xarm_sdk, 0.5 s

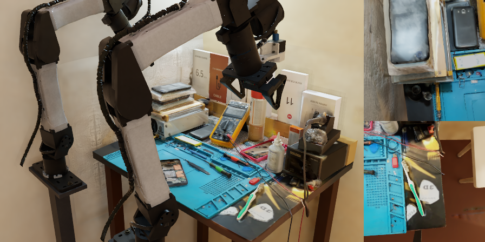R 277 -271 308, 47 0 -88, 0 -100 0, 93. L 357 268 286, 54 -2 -84, -5 -100 -1, 87. Camera -397 -781 592, 61 70 -38, 75 -66 0
right.set_servo_cartesian([276.9, -271.4, 307.9, 180.0, -28.2, 0.0])
right.set_gripper_position(850)
left.set_servo_cartesian([357.3, 267.8, 286.4, -179.3, -33.0, -3.2])
left.set_gripper_position(792)

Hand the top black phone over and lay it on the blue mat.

left.set_servo_cartesian([404.8, 259.7, 285.5, -180.4, -38.4, -4.2])
left.set_gripper_position(789)
